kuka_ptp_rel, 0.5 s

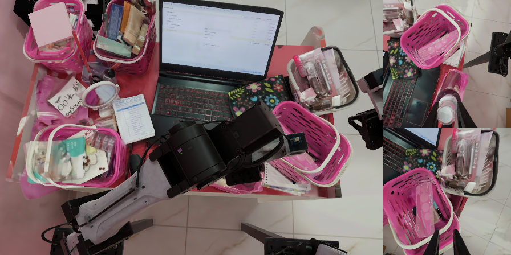R joints -19 87 94 -76 -20 -39, 327 -362 269, 44 21 -87, 41 -91 -1, 19. L joints -59 128 157 -89 9 18, 224 -124 305, 12 -51 -85, -98 -18 -3, 24. Camera 125 -13 860, 28 4 -96, 4 -100 -3

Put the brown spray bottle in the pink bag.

R: GRIP(19.4)
L: PTP_REL {A1 -0.98, A2 2.23, A3 0.22, A4 0.32, A5 2.25, A6 4.22}
L: GRIP(17.6)
